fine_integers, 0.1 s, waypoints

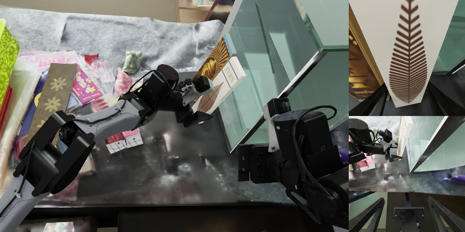R 190 -275 268, 53 -3 -85, 3 -100 6, 91. L 414 -236 59, 11 -93 -34, -99 -12 2, 77. Camera -11 3 830, 44 -17 -88, -6 -99 15
19021,-27484,26801,29720,705,8581,9105,41397,-23575,5889,15707,-13700,10864,7662

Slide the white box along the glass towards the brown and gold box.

18938,-27420,26870,29762,690,8435,9194,41548,-23240,6432,15734,-13694,10795,7764
